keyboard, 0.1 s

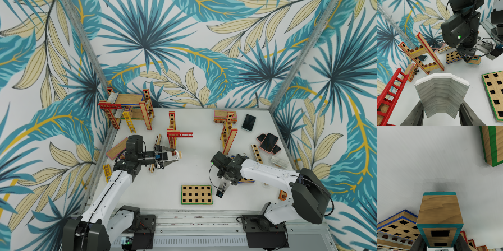R 217 841 323, 11 96 24, -87 -3 49, 31. L -53 661 352, 94 25 25, 11 47 -88, 43. Camera 896, 1 78 62, 100 -2 0

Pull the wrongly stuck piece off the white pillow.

R> x31 L> x43
